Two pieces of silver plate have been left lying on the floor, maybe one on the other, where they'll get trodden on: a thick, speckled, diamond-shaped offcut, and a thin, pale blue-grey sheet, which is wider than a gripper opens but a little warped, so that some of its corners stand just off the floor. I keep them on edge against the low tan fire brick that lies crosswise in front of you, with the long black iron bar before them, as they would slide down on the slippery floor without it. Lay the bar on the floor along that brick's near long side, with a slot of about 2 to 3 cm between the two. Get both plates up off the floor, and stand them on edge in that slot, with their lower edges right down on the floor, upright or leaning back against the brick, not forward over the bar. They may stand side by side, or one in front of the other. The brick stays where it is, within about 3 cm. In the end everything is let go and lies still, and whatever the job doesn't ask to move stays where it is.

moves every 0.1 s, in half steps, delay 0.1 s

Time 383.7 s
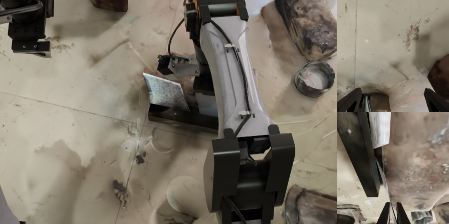C569 R525668326520598494522501597010 L435654353503599513499487599092

R511466509511500495513
R511462509513500494513
R508462506513500496519
R508460506515500496512
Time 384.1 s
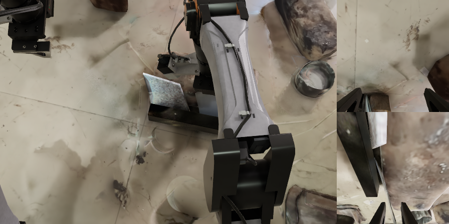C569 R525667327520598495522500597026 L435654352503599513499487599092

R509444504517500495510
R508430500519500492500
R508410491526500490511
R506394486533500490509
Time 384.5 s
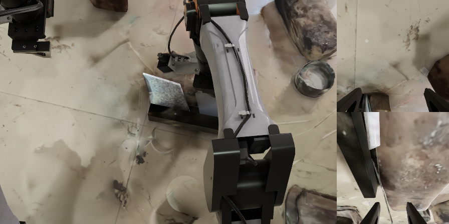C569 R525667328520598497522498597040 L435654352503599513499487599092

R501386468544500487526
R497390461552502487522
R491398455558502485535
R487400464564502485524
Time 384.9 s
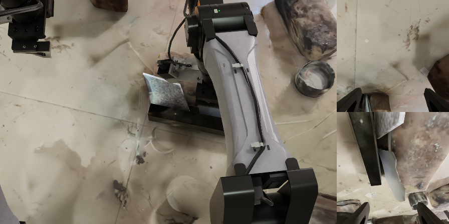C569 R526658321524597509521486597074 L435654352503599513499487599092

R494420487553504489512
R502436506541506492500
R506452521530508495500
R507466510522508496500
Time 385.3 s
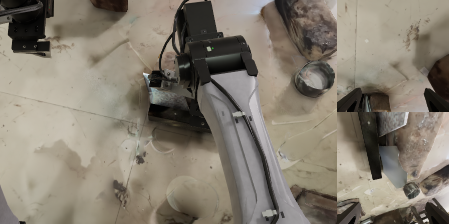C569 R524650316527593526518469593092 L435654352503599513499487599092

R507466504518506497500
R507466502515506496500
R504466501514504498500
R502470499512502499500
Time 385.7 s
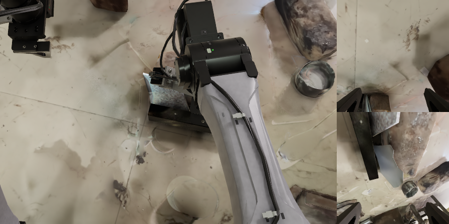C569 R524649317529591529520465592092 L435654352503599513499487599092

R499480498508502500500
R498494499
R498506501
R498508501
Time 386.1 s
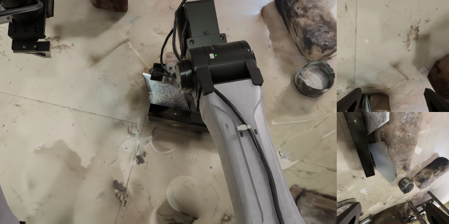C569 R525645317529590533521460589092 L435654352503599513499487599092

R500508500
R500508500
R500506500
R498506501
R498504501
R501504502
R499504502
R498504501
R498504501
R500504500
R499504502
R498504501
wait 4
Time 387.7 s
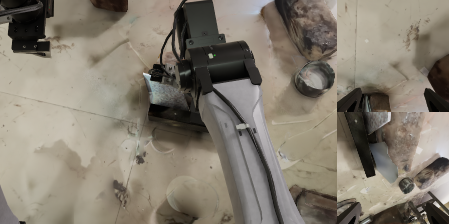C569 R524646317530590533521461589092 L435654352503599513499487599092

hold
hold
hold
hold
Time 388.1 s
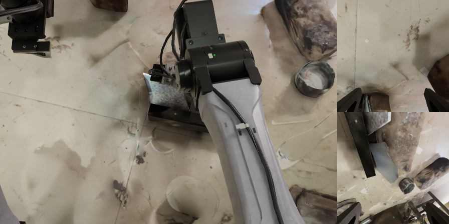C569 R524646317530590533521461590092 L435654352503599513499487599092

done
